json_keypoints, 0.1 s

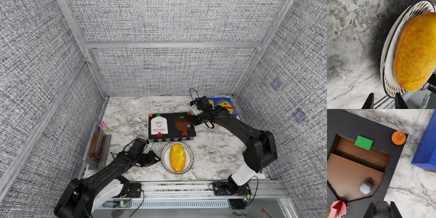R 366 -132 157, 42 18 -89, 41 -91 0, 21. L 142 114 68, 13 -68 -72, 12 -71 69, 27. Camera -133 81 889, 63 -1 -77, -1 -100 0
{"right": {"points": [316.2, -153.2, 264.2, 357.9, -112.8, 157.2, 374.5, -150.3, 157.4]}, "left": {"points": [127.2, 196.1, 154.3, 145.2, 97.6, 84.1, 139.7, 130.7, 51.7]}}

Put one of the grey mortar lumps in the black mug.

{"right": {"points": [302.2, -192.3, 273.7, 354.6, -163.1, 169.4, 361.5, -181.9, 169.4]}, "left": {"points": [127.2, 195.9, 154.5, 145.2, 97.1, 84.6, 139.5, 130.9, 51.5]}}
